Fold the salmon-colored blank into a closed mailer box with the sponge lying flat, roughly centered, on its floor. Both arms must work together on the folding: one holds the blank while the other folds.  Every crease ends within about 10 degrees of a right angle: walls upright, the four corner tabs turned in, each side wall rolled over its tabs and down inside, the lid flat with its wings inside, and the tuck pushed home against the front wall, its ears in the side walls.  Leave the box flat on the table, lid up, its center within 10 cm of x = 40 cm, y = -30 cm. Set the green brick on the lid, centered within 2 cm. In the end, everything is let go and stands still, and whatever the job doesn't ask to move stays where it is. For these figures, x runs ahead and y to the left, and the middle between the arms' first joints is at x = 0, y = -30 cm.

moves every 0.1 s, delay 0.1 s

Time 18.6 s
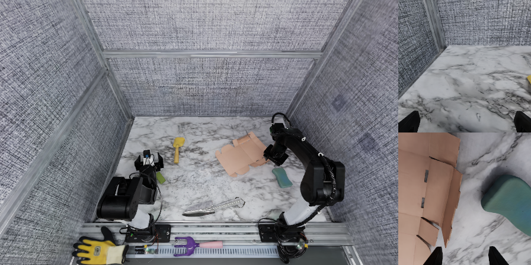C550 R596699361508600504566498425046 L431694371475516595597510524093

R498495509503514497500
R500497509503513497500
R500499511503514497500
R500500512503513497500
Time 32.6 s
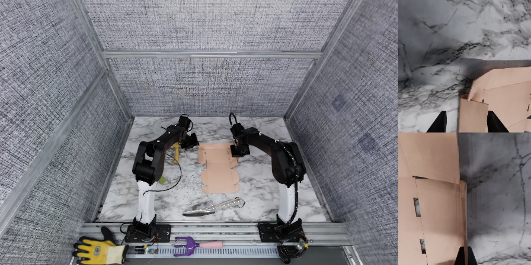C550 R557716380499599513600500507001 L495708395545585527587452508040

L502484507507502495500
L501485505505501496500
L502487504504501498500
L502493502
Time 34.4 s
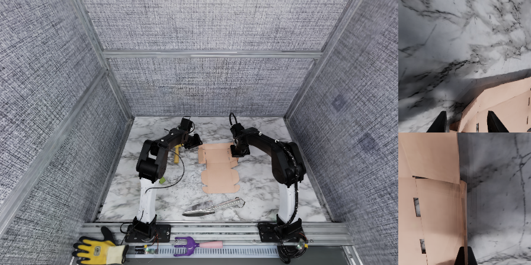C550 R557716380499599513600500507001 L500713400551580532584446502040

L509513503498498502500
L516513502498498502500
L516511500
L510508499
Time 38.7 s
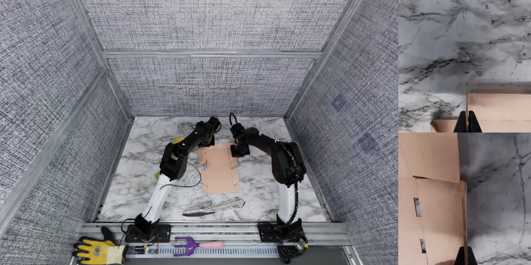C550 R557716380499599513600500506001 L508713400498595532600501503003

hold
hold
hold
hold
L501501499499500500519
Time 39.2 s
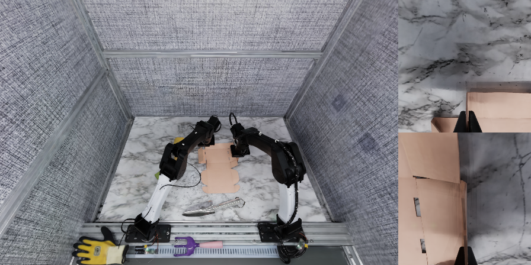C550 R557716380499599513600500506001 L508713400498594533600501503003

L501501499499500500519
L500502500499500500511
L500501500
hold
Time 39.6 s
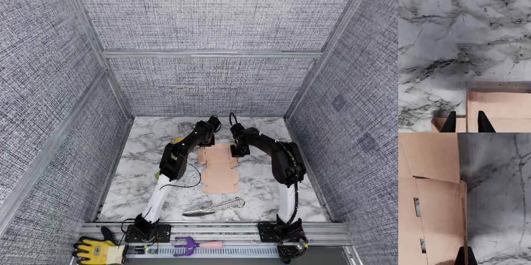C550 R557716380499599513600500506001 L509713400498594533600501503022

L501502499
L501490492
L500478485
L500474485
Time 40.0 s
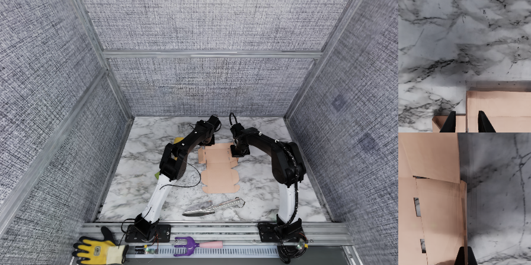C550 R557716380499599513600500506001 L508712399497595531600502503022

L500468483499499499500
L501466481
L498476474496499498517
L494487468492499498517
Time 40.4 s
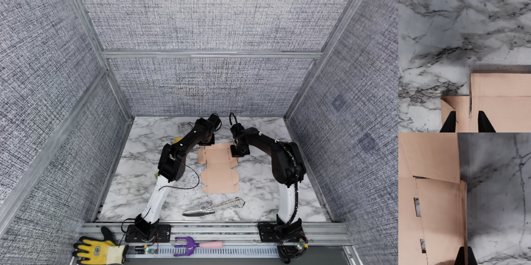C550 R557716380499599513600500506001 L508703395498595531600501502030

L486502464488498499526
L480512464487498500518
L481520471487498500511
L486522479488498499500
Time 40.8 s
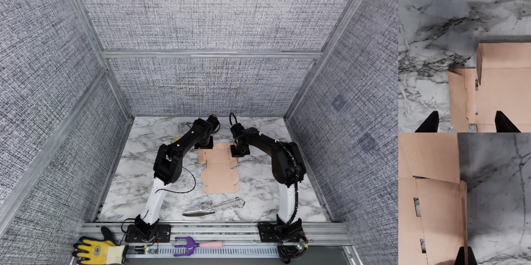C550 R557716380499599513600500506001 L504705384497598519600502501057

L491528491492498498500
L492536495494498498500
L495532496496499499500
L498521499
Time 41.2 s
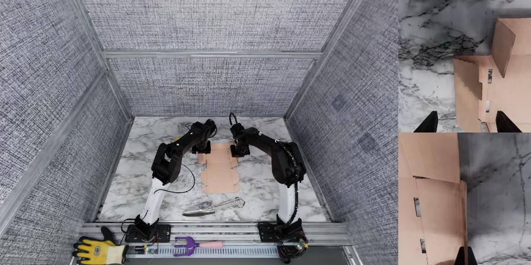C550 R557716380499599513600500506001 L502712381498599512600502503057

R500500499500500500523 L498512502500499499487
R500500499500500500523 L495510501499499500487
R500486502500500500517 L492511499498499501477
R500471505 L490510498498499501484
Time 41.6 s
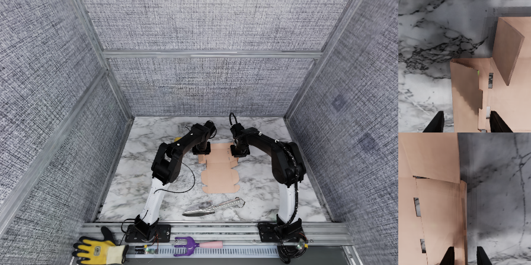C550 R557716380500599513600500506023 L502713382499599514600500503038

R500472506 L491510498498499501492
R501473510500500508506 L490509498498499501485
R504479509497500514506 L491506499499500500485
R505482518497500521509 L490506498499500500478
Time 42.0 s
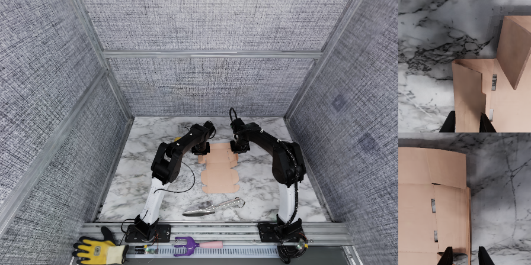C550 R555708383494599513600505507028 L501714382499599513600500503015

R506483528499501525506 L489505498498499500485
R502492529499499526509 L492506498499499500492
R497500524497497524506 L495509497
R494502519497496521500 L495509497
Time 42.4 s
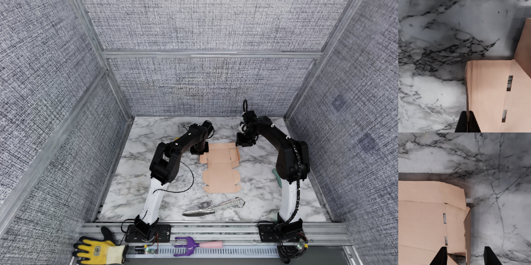C550 R560704393473595515596527504039 L500714382499599513600500503002

R492500512498497516500 L495507498
R492498509499497514500 L495506498
R492498509499498513500 L496506498
R494499511500498512500 L496506498
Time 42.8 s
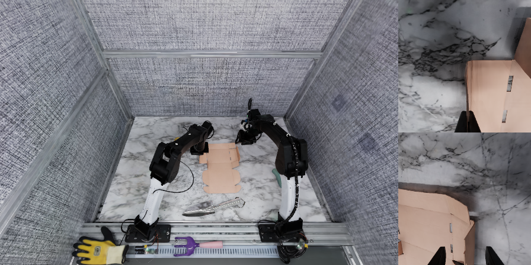C550 R558704397461591513592539505039 L500714382500599514600500503002

R497501511499499511500 L496506498
R498501510499499510500 L496506498
R496500511500499510500 L496506498
R496500510500499510500 L496506498
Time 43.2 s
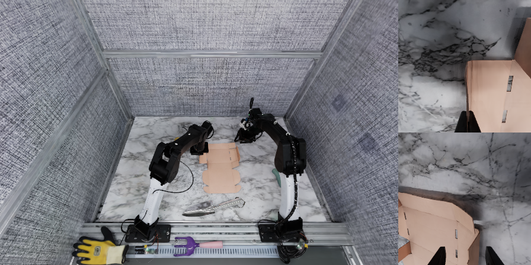C550 R558704400454588513589546505039 L500714382500599514600499503002

R496500507500499509500 L496505498
R497500505500499507500 L496505498
R498500503500499505500 L497505498
R498499503500499504500 L497505498
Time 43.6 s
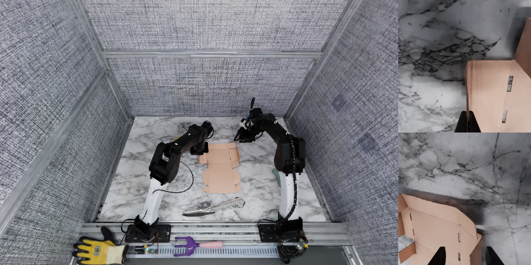C550 R558704401450586512586550505039 L500714382500599514600499503002

R498500503500500503500 L496505498
R499500503500500503500 L497505498
R500501502 L497505498
R500501502 L497505498
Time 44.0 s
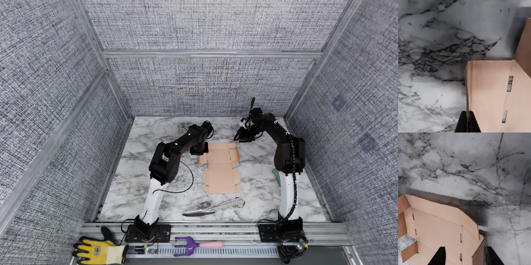C550 R557704401448585512585552505039 L500714382500599514600499503002

L497505498
L497505498
L497505498
L497505498
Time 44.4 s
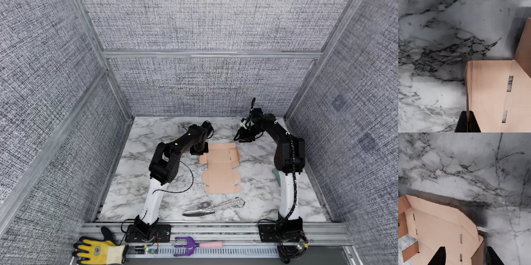C550 R558704402447584512585553505039 L500714382500599514600499503002

L497505498
L497505498
R504502501 L497505498
R508505501500501500500 L497505498
R508510501 L497505498
R507515500500502500500 L497505498
R499522499499502500500 L497505498
R493527498498502500500 L497505498
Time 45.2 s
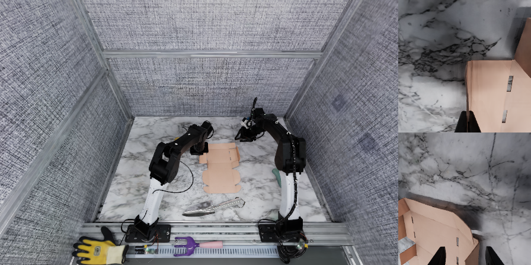C550 R560707403447584514585553505039 L500714382500599514600499503002

R487528501 L497505498
R484533503 L497505498
R485527500 L497505498
R490519498498502499500 L497505498
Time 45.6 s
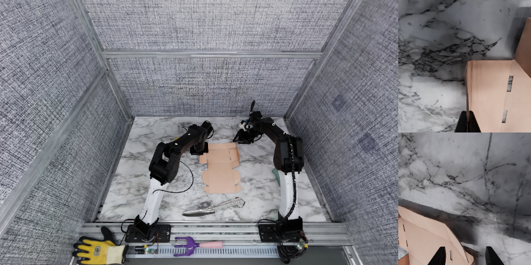C550 R556714404447583515584553505039 L500714382500599514600499503002

R497510497498502499500 L497503498
R501506497498502499500 L497501498
R493506496498502499500 L497501498
R485506495498502499500 L497501499
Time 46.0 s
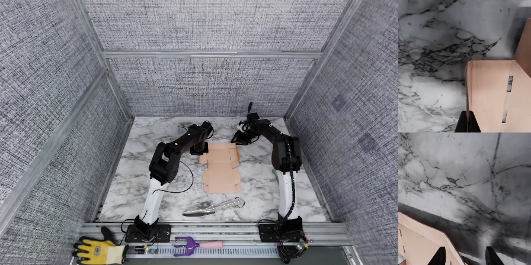C550 R555715405446583515584554504039 L500714382500599514600499503002

R486506495498501498500 L497501499
R490505495 L497501499
R496502496498501491500 L497501499
R500500497499502485500 L497501500
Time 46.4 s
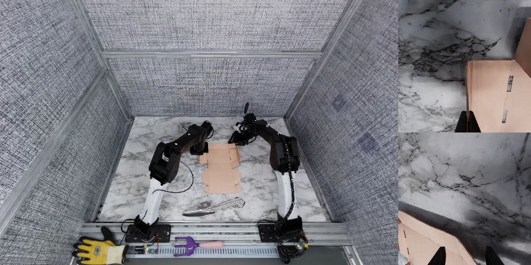C550 R551715404447583514585553504039 L500714382501599514600499503002

R498497497499502480496 L497501499
R495495496499501477500 L497501499
R498497495498502475490 L498501499
R502501493498503474493 L497501499
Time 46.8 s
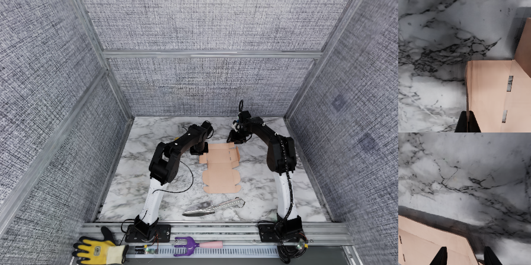C550 R547712405461591516592538507033 L500714382501599514600499503002

R506505491497504474485 L497501499
R509507491497504473489 L497501500
R510506492497504473482 L497501499
R511505492497503473487 L497501499
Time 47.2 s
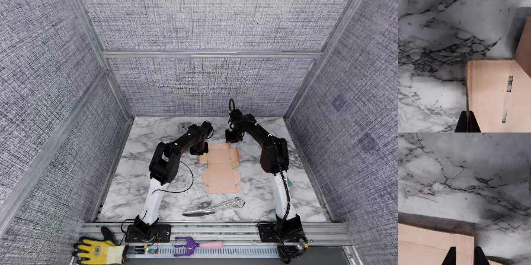C550 R545712404482597517598517507012 L500714382501599514600499503002

R512504492497503479488 L497501499
R508504490497502487500 L498501499
R506504490497502492500 L498501499
R505504490497502494500 L498501499
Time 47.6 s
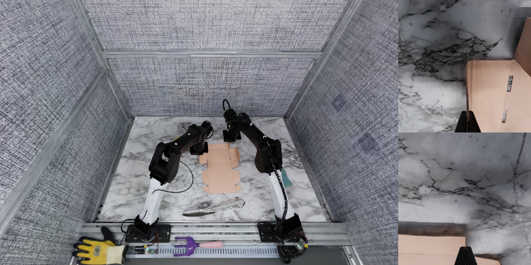C550 R547712405495598517600504506001 L499714382500599514600499504002

R505504490497502495500 L498501499
R505502488505502495500 L498501499
R505501486513502496500 L498501499
R505500485520502498500 L499501499
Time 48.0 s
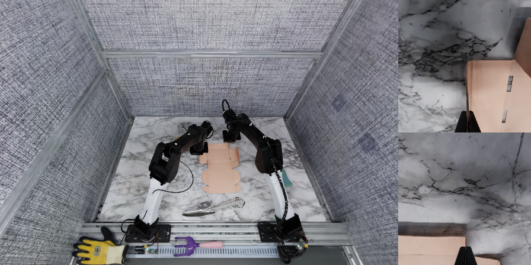C550 R547712403497597524600502504001 L499714382500599513600500502002

R504500489523501499500
R504501491524500498500
R504502491524500498500
R504503491524500498500
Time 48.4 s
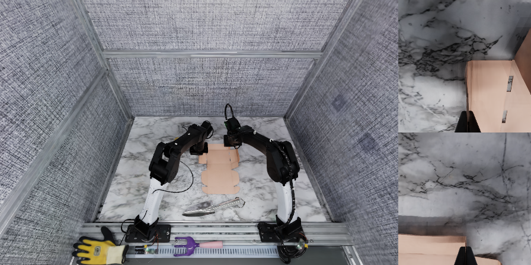C550 R547710400496587549600502504001 L499714382500599513600500501002

R504504491524500498500
R504506493516500498500
R505507493516501498500
R505508492517501499500
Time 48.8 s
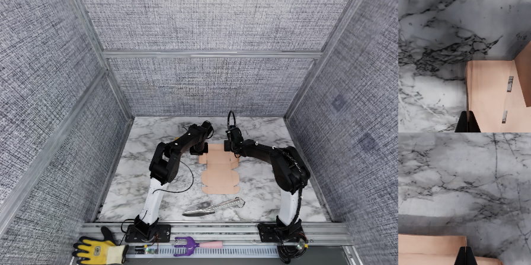C550 R547709399496574567600501505001 L499714382499599513600501502002

R506509491514501499500
R505509494508501498518
R505510495501500498518
R505509496499500498513
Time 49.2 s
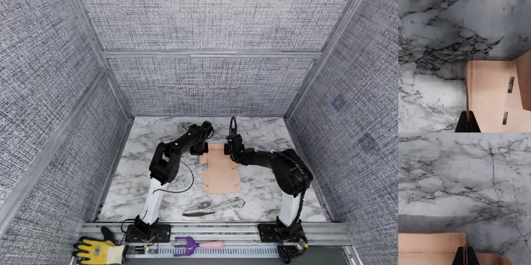C550 R547711396497567575600500505017 L499714382499599513600500506002

R503500501 L500501500499504500499
R501495504504501501500 L500501500499505500499
R501495505504501501500 L500501500499505500499
R500494505496501500500 L500501500499504499499
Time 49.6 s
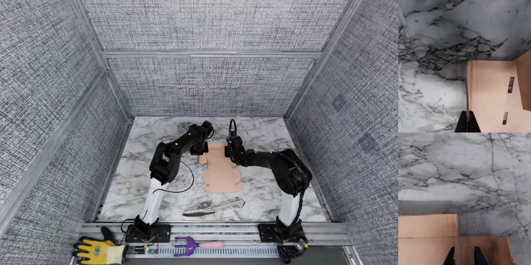C550 R548713395497568574600499505017 L499714382498599513600501507002

R500495504487500500500 L501501500499504499499
R500496503479500499500
R500499499474500500500
R503508491469501499500 L502501500
